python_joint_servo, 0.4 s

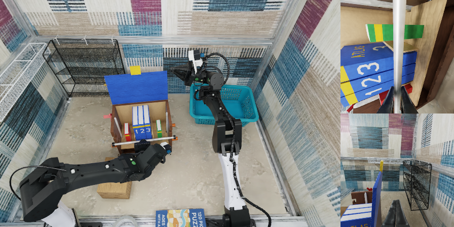R joints 6 149 138 67 -74 54, 549 -88 356, 6 97 24, 100 -7 0, 0. L joints -59 95 57 -11 -55 46, 321 47 139, 89 11 -44, -44 -5 -90, 10. Camera -115 -61 876, 63 -1 -78, -2 -100 0
right.servo_j([0.099, 2.600, 2.408, 1.176, -1.297, 0.943])
right.gripper.move(0.000)
left.servo_j([-1.024, 1.666, 0.996, -0.195, -0.968, 0.801])
left.gripper.move(0.010)

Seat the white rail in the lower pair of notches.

left.servo_j([-1.021, 1.650, 0.976, -0.192, -0.940, 0.807])
left.gripper.move(0.000)
